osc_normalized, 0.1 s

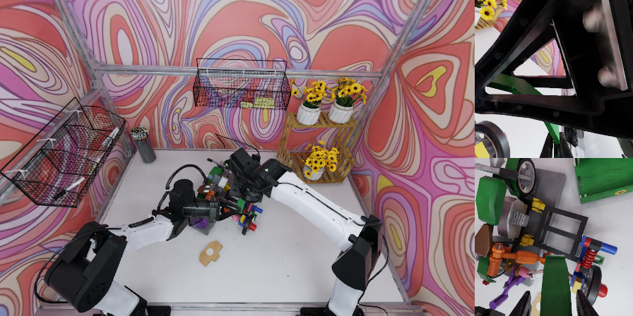R 332 -16 218, 47 15 -87, -16 -95 -25, 38. L 268 2 207, 1 -100 -8, -72 -6 69, 4. Camera -90 15 818, 70 -1 -72, 0 -100 2

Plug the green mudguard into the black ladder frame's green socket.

[-0.001, 0.003, 0.000, 0.004, 0.003, 0.005, 1.00, 0.000, 0.000, 0.000, 0.000, 0.000, 0.000, 1.00]
